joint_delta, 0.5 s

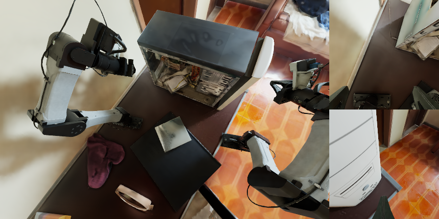R joints -27 48 56 -56 -41 -38, 237 -344 253, 74 37 -56, 45 -89 1, 0. L joints -26 65 91 -91 -12 -24, 196 292 295, 45 1 -89, 2 -100 0, 92. Camera -79 -2 713, 27 16 -95, 20 -97 -11

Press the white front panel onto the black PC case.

R460566389558297307500
